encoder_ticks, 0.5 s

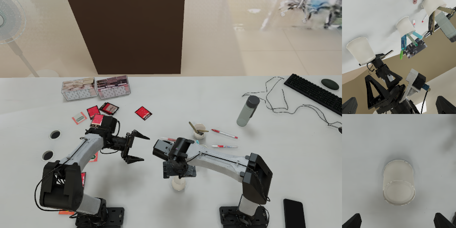R joints 62 100 83 -73 0 60, 147 -31 120, -1 -2 -100, 3 -100 2, 85. L joints -8 86 54 -46 66 -65, 247 121 164, -4 -91 -40, 78 -28 56, 94. Camera -128 7 976, 57 -1 -82, -1 -100 0
2756,3191,2989,1213,2048,2731,85,1962,3024,2658,1523,2800,1303,94

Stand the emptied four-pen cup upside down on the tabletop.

2756,3174,2998,1200,2048,2731,86,1962,3024,2658,1523,2800,1303,95
